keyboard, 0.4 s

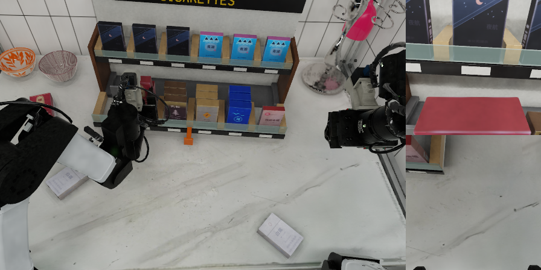R 317 521 399, -1 87 50, 100 -1 3, 70. L -124 591 568, 4 5 100, 100 -5 -4, 49. Camera 742, 4 80 59, 100 -5 0

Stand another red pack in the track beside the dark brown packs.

L> d2 f32 w4 k4 j2 x10
